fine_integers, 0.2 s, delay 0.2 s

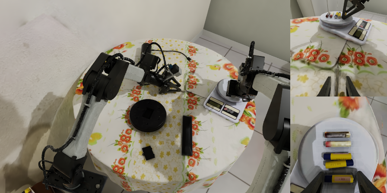R 522 -255 49, 50 1 -87, 3 -100 1, 55. L 502 -4 30, 17 -91 -38, -98 -18 0, 25. Camera -113 -15 712, 60 17 -78, 27 -96 0
52228,-25474,4932,-30336,-532,-8122,5537,50193,-433,3016,16457,-13678,11066,2540

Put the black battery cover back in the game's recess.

51936,-25522,8840,-30326,-666,-8046,5658,49892,362,6672,16468,-13748,11075,2648
